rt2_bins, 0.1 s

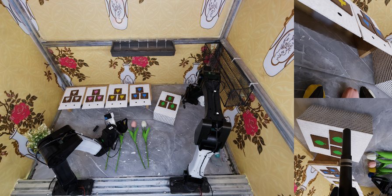R 386 -308 239, 28 36 -89, -94 29 -18, 15. L 352 65 79, 90 -29 -31, -6 -81 59, 47. Camera -132 -97 878, 64 0 -76, -2 -100 -2

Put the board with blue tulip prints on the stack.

0 128 128 128 128 128 128 255 133 107 131 98 120 150 109
